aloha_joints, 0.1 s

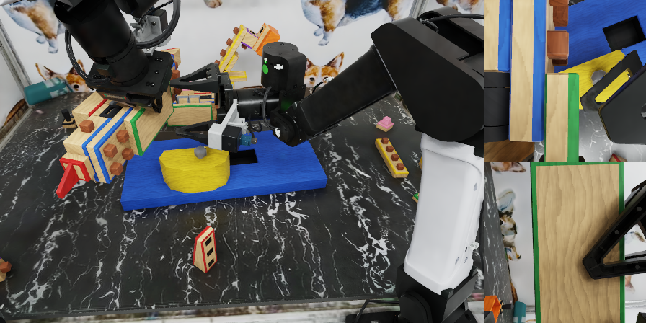R joints 28 105 55 52 -66 -87, 300 46 218, -11 99 1, 3 0 100, 89. L joints -45 89 96 -72 -14 -26, 271 83 247, 46 -12 -88, -28 -96 -1, 16. Camera -158 -35 505, 74 -4 -67, -6 -100 0
[-0.793, 1.558, 1.677, -1.260, -0.251, -0.456, 0.17, 0.493, 1.837, 0.959, 0.907, -1.151, -1.526, 0.96]

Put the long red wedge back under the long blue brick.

[-0.793, 1.558, 1.677, -1.260, -0.251, -0.456, 0.00, 0.521, 1.846, 1.001, 0.906, -1.095, -1.520, 0.97]
